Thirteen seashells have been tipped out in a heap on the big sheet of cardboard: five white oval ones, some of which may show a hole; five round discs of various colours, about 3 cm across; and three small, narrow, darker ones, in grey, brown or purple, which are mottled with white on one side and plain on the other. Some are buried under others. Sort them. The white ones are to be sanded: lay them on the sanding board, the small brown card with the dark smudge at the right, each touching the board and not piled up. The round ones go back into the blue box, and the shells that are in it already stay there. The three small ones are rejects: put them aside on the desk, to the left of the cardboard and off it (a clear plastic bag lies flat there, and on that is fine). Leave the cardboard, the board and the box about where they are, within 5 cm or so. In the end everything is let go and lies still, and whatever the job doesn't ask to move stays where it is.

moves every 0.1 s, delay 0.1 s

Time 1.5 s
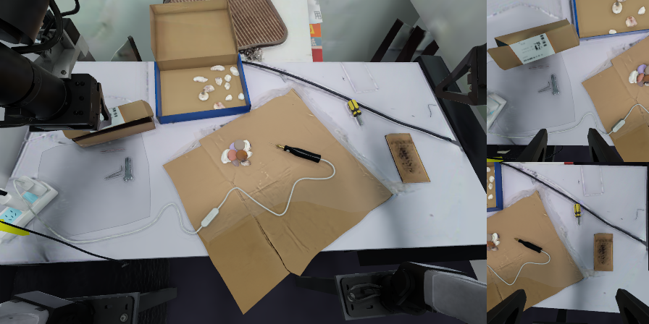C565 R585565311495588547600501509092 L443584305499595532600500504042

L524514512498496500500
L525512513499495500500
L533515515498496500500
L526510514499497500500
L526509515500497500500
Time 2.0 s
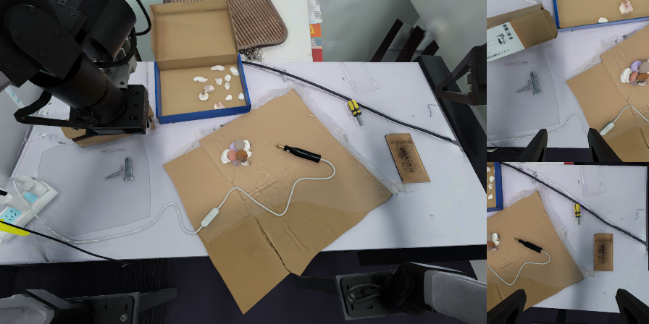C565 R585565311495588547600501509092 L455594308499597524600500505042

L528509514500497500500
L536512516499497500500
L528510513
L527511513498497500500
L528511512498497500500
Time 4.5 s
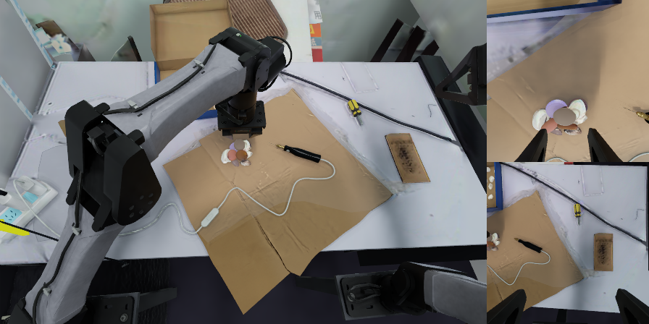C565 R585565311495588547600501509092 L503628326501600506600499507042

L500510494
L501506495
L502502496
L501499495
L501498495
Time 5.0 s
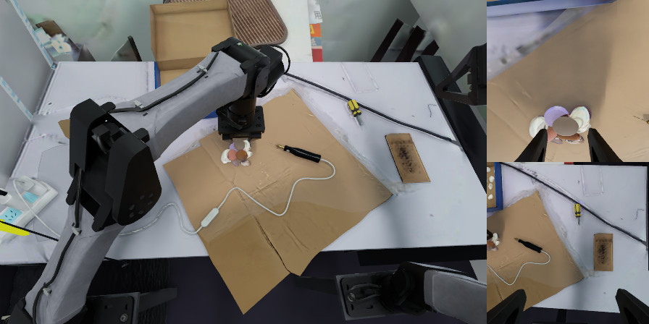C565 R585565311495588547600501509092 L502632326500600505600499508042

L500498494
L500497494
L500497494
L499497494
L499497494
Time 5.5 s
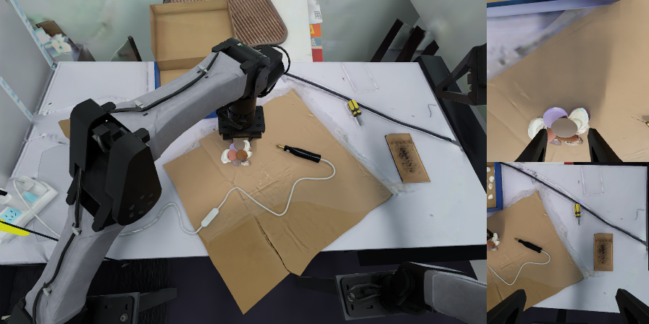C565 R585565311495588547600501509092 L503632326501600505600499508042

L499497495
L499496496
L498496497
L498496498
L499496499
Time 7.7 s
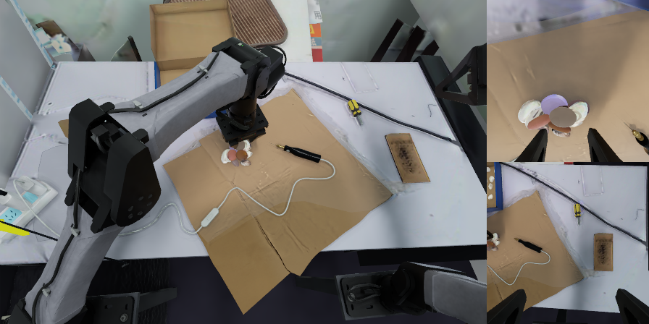C565 R585565311495588547600501509092 L504631324502600501590497544042

L497505503498472498500
L497505503498471498500
L496506504498471498500
L496505505498471498500
L497505506498471497500
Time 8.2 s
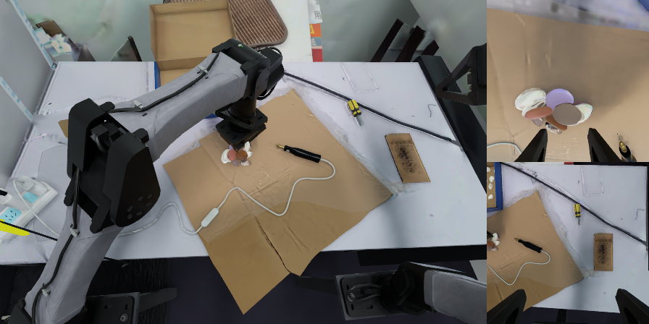C565 R585565311495588547600501509092 L504632323503600499571498570042

L497505507498471497500
L497505507498471497500
L498505507499472498500
L498506506499472498500
L498505506499479498500
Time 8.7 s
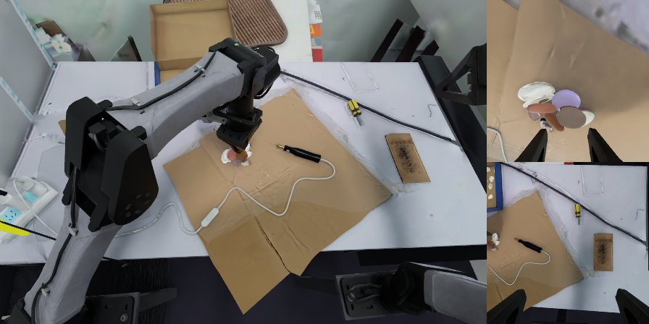C565 R585565311495588547600501509092 L503632323505600497545500589042

L498504507500486498500
L498503508501492498500
L498503508501495499500
L498504507501497499500
L498504507
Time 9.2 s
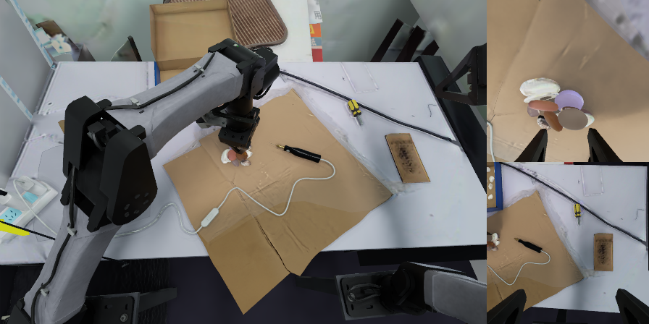C565 R585565311495588547600501509092 L503633323506600497532501595042

L498507506
L498510504
L499511501
L501509500
L501506501
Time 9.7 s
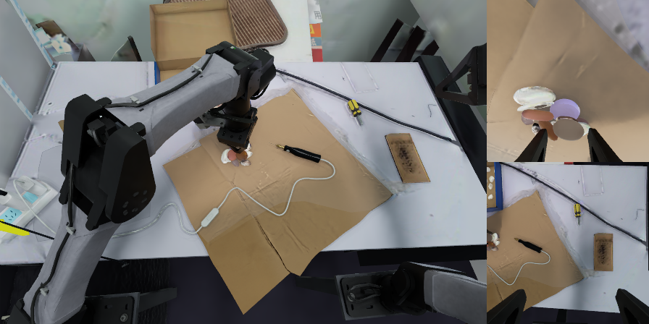C565 R585565311495588547600501509092 L502635324507600498530500595042

L501504501
L501502500500501500495
L501502500500501500495
L500502499500501500495
L501502499500501500495
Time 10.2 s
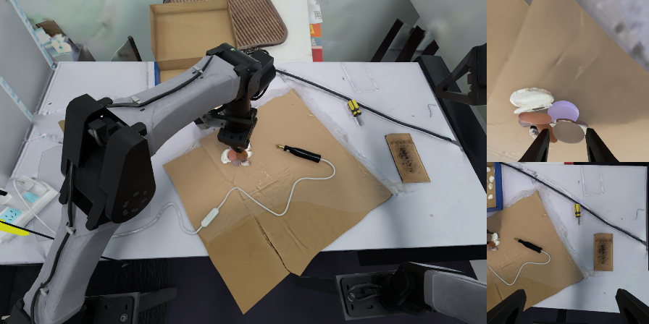C565 R585565311495588547600501509092 L502635325507600498530499595038

L500502499500501500495
L501500500500501500495
L500500499500500500495
L500500499500500500495
L500500499500500500495
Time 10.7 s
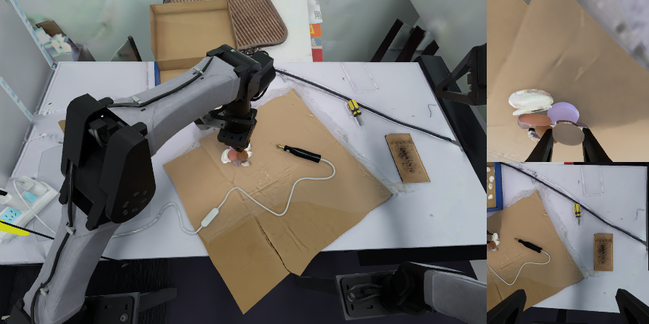C565 R585565311495588547600501509092 L502636325507600498530499595030

L500500499500500500495
L500500500500500500495
L500495500500500500508
L500490499
L500476500
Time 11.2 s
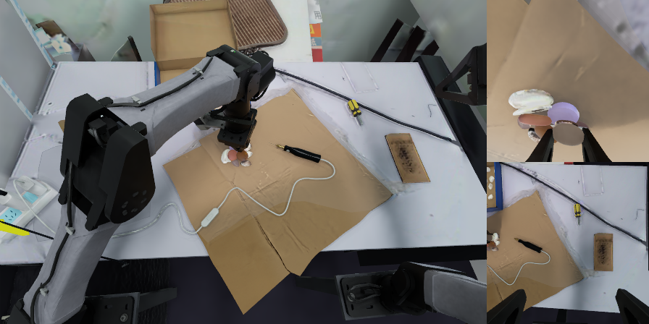C565 R585565311495588547600501509092 L502636325507600498530499595029

L500463500501500499500
L500453499503500498500
L497454495504500497500
L495466493
L496478495
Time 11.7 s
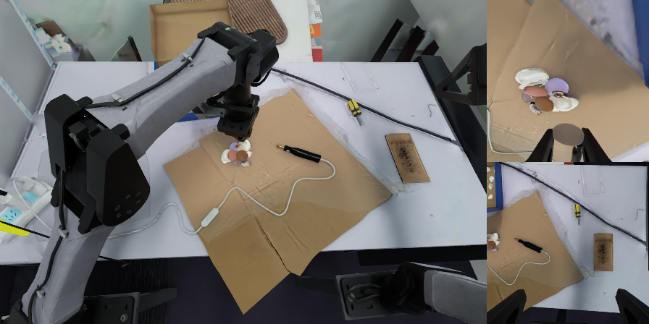C565 R585565311495588547600501509092 L504623326512599504530492595029

L495495494
L495506493496500503500
L495507494496500503500
L495507494496500503500
L496506495496500503500
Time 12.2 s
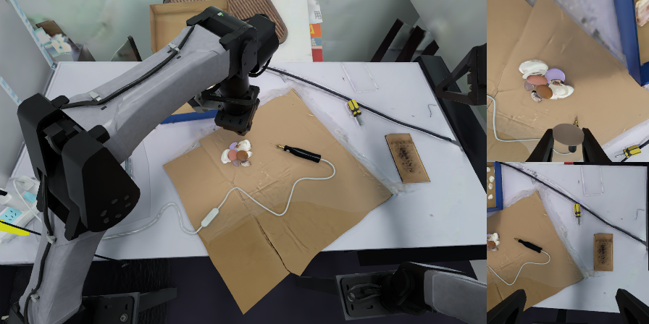C565 R585565311495588547600501509092 L503618326513599507530490595029

L498506497497500502500
L499505499
L501505501
L502505502
L502505502
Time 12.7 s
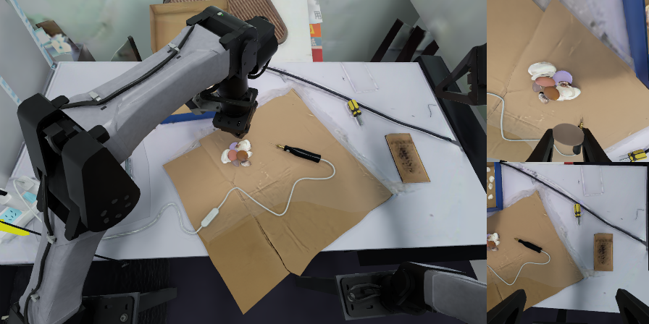C565 R585565311495588547600501509092 L502618324511599504530493595029

L501504502
L501503501
hold
hold
hold
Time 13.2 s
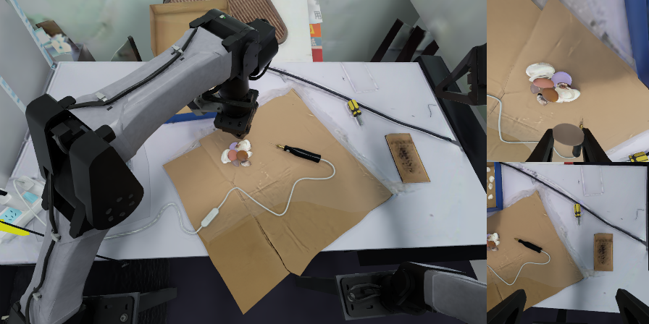C565 R585565311495588547600501509092 L503620325511599503530493595029

L492499510503507500500
L484498520506513501500
L478498529508518501500
L475497534510521501500
L476497537512523502500
L478498537513525502500
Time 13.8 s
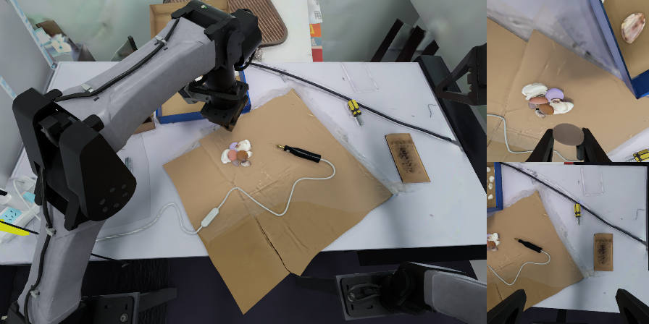C565 R585565311495588547600501509092 L496619331512599505543490590029

L479498539514526503500
L478498540515526504500
L478498541516525504500
L477497541517525504500
L477497542518525505500
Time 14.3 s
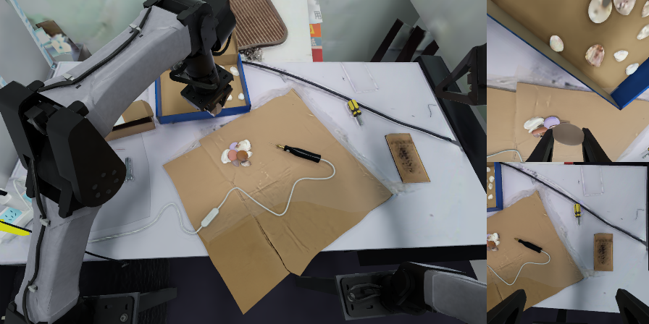C565 R585565311495588547600501509092 L486619341513598512566483573029

L477497543519525505500
L476497542518524507500
L476498541517524508500
L476498541517524508500
L477497543518523508500
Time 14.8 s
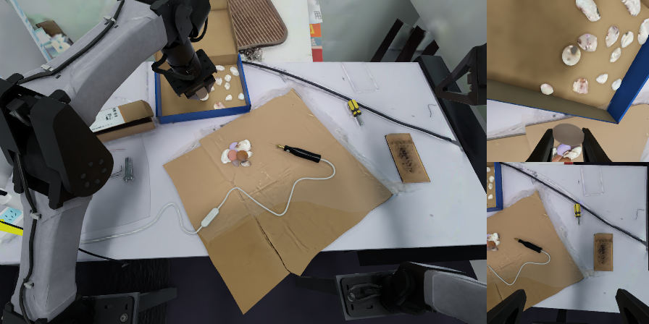C565 R585565311495588547600501509092 L477618352514597522583477550029

L477496545519523508500
L477494546521523509500
L479501545519523510500
L481508542517523511500
L487520534513523512500
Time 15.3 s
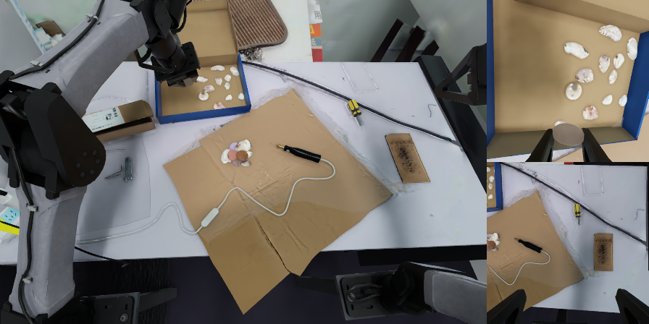C565 R585565311495588547600501509092 L467620363514594531595478524029

L492526526510523512500
L496516520510517509500
L498514518511514507500
L498515516511511506500
L498513515511509505500
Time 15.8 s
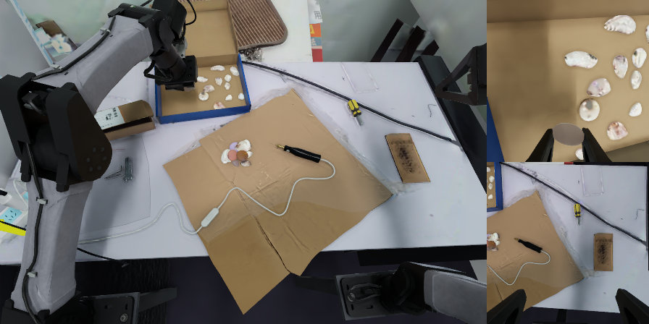C565 R585565311495588547600501509092 L465631367513594531599486502029

L499502518513508504500
L499492520514506503500
L500488519514504502500
L500487518512502501500
L500489517511501501500
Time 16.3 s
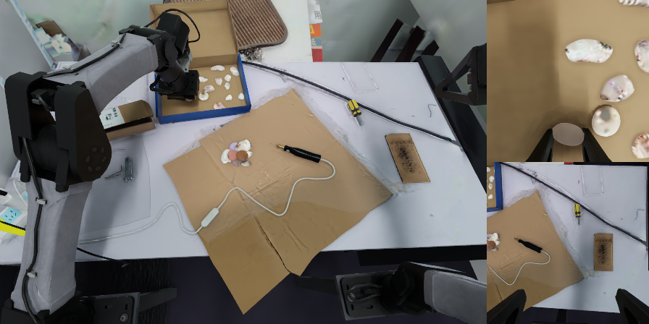C565 R585565311495588547600501509092 L464639367512594531599489494029

L499492516511501501500
L499495513509501502500
L499496512509501502500
L498496512508501502500
L498496511508501502500
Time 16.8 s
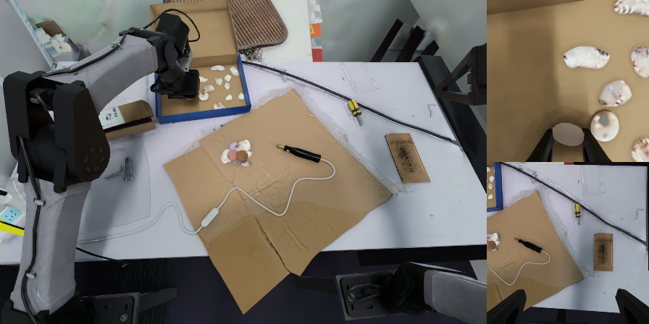C565 R585565311495588547600501509092 L465639368512593534599489493029

L498496511507501502500
L498496510507500502500
L498496510507500502514
L498496510507500502510
L498496509506500502505
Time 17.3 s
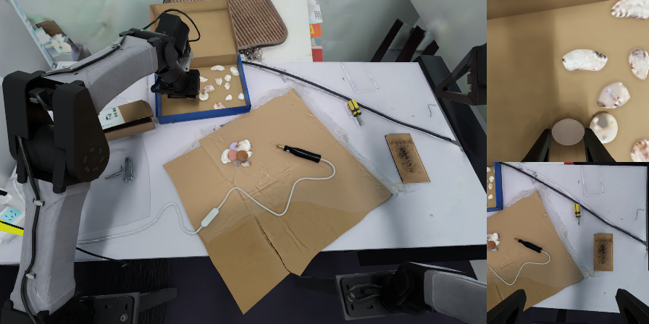C565 R585565311495588547600501509092 L465639369513592536599489492037

L496497507504500502500
L497497506503500501500
L498497504
L499496504
L499496503
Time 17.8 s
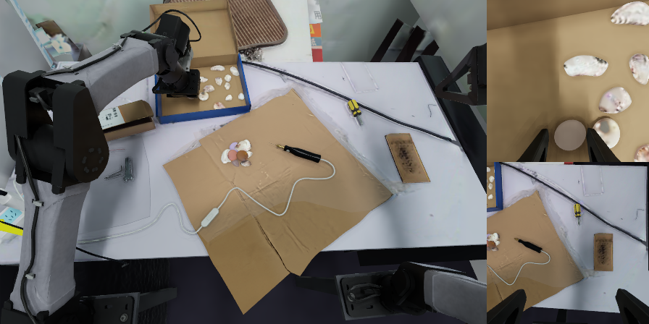C565 R585565311495588547600501509092 L465639370511592539599492492040

L499497503
L500497502
L500497502
L501497501
L502497501
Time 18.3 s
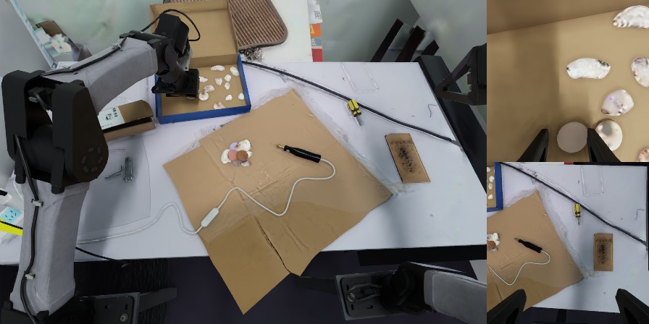C565 R585565311495588547600501509092 L464639371511591540599492492040

L502497501
L501497501
L502497501
L501497501
L501497501
L501497501
L501497501
L501497501
L502497501
L501497501
L501498500
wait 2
L500476499499498499500
L500453499497496499500
L507440488496491496495
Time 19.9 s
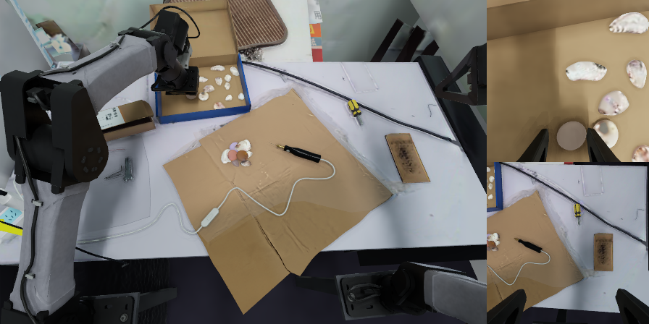C565 R585565311495588547600501509092 L464634372511591541599492492040

L513448472493486494495
L517488450483484496495
L523501443480484498495
L529503444481485498500
L519503455485487500500
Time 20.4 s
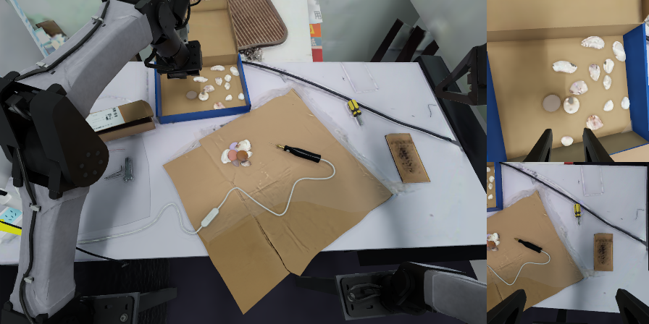C565 R585565311495588547600501509092 L471618366512592538599485505032

L514502458487486501500
L512500457488484501500
L516499453487483502500
L511497462490487502500
L515498461491487502500
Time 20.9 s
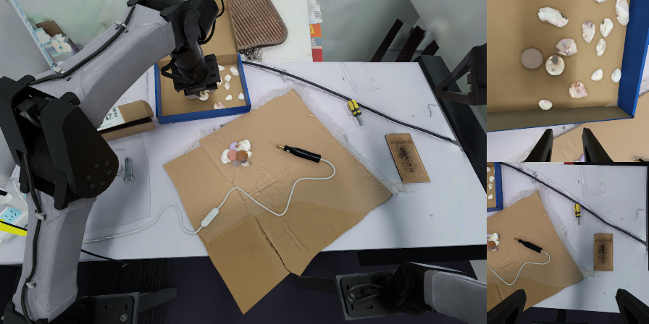C565 R585565311495588547600501509092 L481619353510596526597484520031

L514499459491486502500
L515499453490484502500
L511498462492487503500
L512499462492486503500
L512500460492485503500
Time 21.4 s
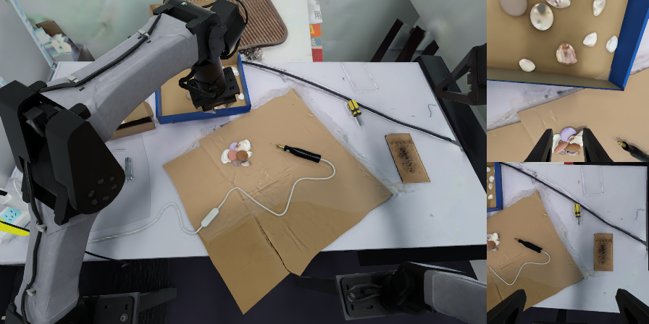C565 R585565311495588547600501509092 L490620341509598519594485532031

L513501454490483504500
L509499460492487504500
L510498460492486504500
L509500458491485505500
L512500453490483505500
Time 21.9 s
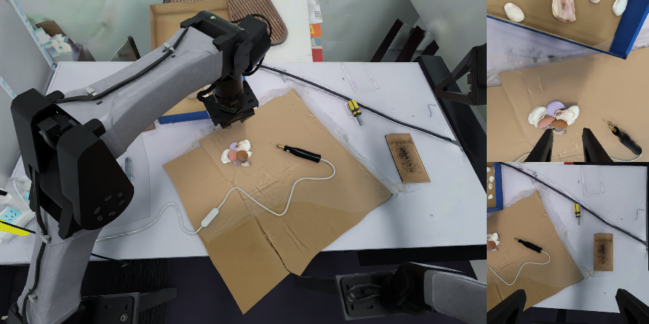C565 R585565311495588547600501509092 L499620330508599514589487544031

L508500460491487505500
L506508462491487505500
L502513466490486505500
L501518467490486505500
L500518470490488505500
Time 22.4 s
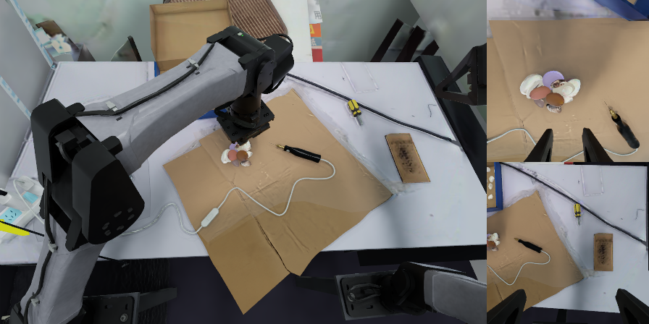C565 R585565311495588547600501509092 L506622321506600508582491557031

L501518471491490505500
L499518477493493504500
L495521482493495505500
L494520486495496504500
L496518490496497503500
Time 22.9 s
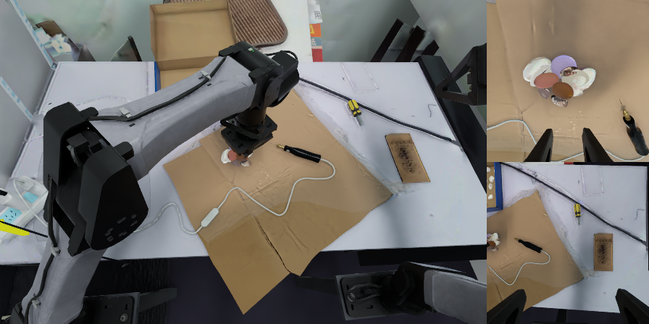C565 R585565311495588547600501509092 L507626315503600504578495563031

L496520489496497503500
L497518490496498503500
L496518490496498503500
L496515489496498503500
L495514489496498503500
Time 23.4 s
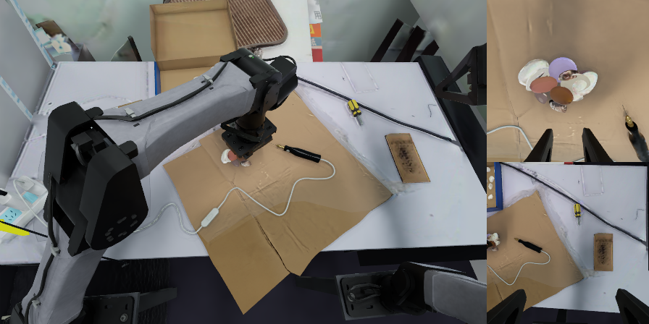C565 R585565311495588547600501509092 L508629316504600504577495564031

L495512489496498503500
L496511489496498503500
L495510489496498504500
L496508490496499503500
L497506492497499503500
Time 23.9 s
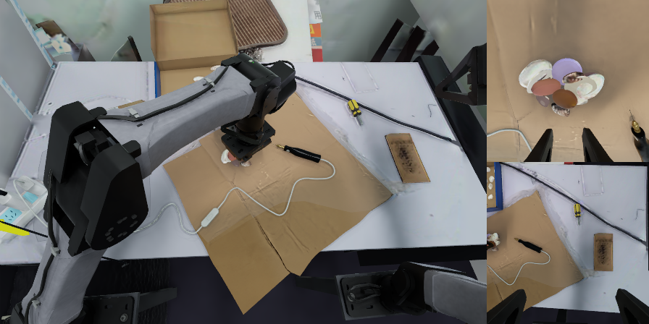C565 R585565311495588547600501509092 L507631315503600503576496564031

L497505493497500502500
L497504495498500502500
L496504496498500502500
L497502497
L498502497
